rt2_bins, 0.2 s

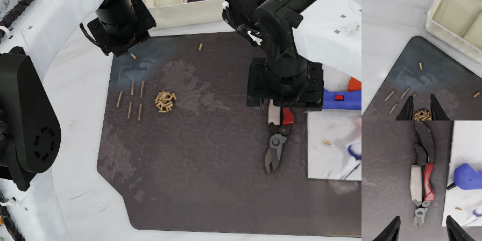R 314 -18 76, 1 1 -100, -8 -100 -1, 64. L 440 260 77, 17 12 -98, 56 -83 0, 23. Camera 10 11 719, 39 20 -90, 7 -98 -18

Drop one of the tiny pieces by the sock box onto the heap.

0 128 128 128 128 128 128 77 131 130 123 129 123 141 191
